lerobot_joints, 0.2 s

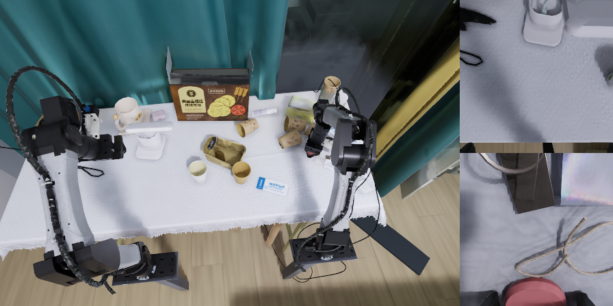R joints -10 125 89 -55 0 110, 398 -371 13, 0 1 -100, -87 50 1, 55. L joints 13 77 99 -84 7 11, 275 341 321, 47 -1 -88, 0 -100 1, 93. Camera -146 13 914, 53 -3 -84, -10 -100 -2
{"right_j1.pos": -10.2, "right_j2.pos": 124.9, "right_j3.pos": 89.3, "right_j4.pos": -54.7, "right_j5.pos": -0.3, "right_j6.pos": 109.6, "right_grip.pos": 59, "left_j1.pos": 12.8, "left_j2.pos": 77.1, "left_j3.pos": 98.6, "left_j4.pos": -84.3, "left_j5.pos": 6.6, "left_j6.pos": 11.0, "left_grip.pos": 100}

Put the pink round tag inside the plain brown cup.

{"right_j1.pos": -10.2, "right_j2.pos": 125.0, "right_j3.pos": 89.5, "right_j4.pos": -54.4, "right_j5.pos": -0.1, "right_j6.pos": 109.7, "right_grip.pos": 51, "left_j1.pos": 12.8, "left_j2.pos": 77.1, "left_j3.pos": 98.6, "left_j4.pos": -84.3, "left_j5.pos": 6.6, "left_j6.pos": 11.0, "left_grip.pos": 100}
